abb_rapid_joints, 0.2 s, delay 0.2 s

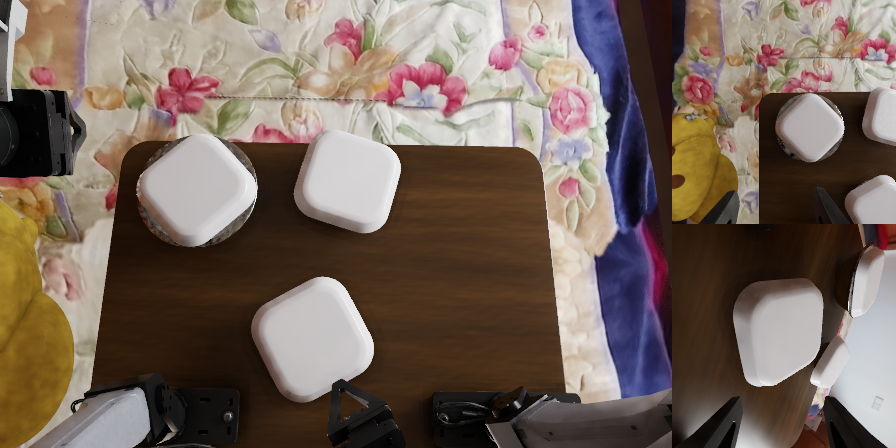R joints 118 71 41 -59 48 0, 20 -15 120, 64 36 -68, 61 31 73, 61. L joints 12 76 98 -84 6 10, 272 273 317, 47 0 -88, 0 -100 -1, 54. Camera 64 7 747, 27 -1 -96, 1 -100 1
T_ROB_R: MoveAbsJ [118.2,70.6,41.4,-58.9,47.9,0.5], vmax, fine, tool0;
T_ROB_R: g_MoveTo 60.8;
T_ROB_L: MoveAbsJ [11.6,75.5,97.9,-84.0,5.8,10.5], vmax, fine, tool0;
T_ROB_L: g_MoveTo 53.6;

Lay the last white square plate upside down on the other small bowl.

T_ROB_R: MoveAbsJ [118.4,70.1,41.8,-61.2,49.0,0.7], vmax, fine, tool0;
T_ROB_R: g_MoveTo 61.5;
T_ROB_L: g_MoveTo 54.4;
